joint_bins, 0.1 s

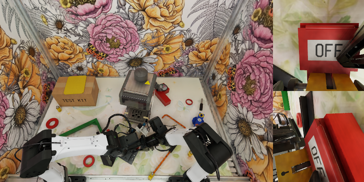R joints 34 93 30 1 -56 33, 158 -35 58, -23 84 -49, 14 -47 -87, 0. L joints -69 95 60 -46 -11 -40, 140 18 70, 24 -9 -97, -48 -88 -3, 95. Camera -124 -52 883, 64 1 -77, 1 -100 -1

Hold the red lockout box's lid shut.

128 128 128 128 128 128 0 127 129 128 128 127 127 255
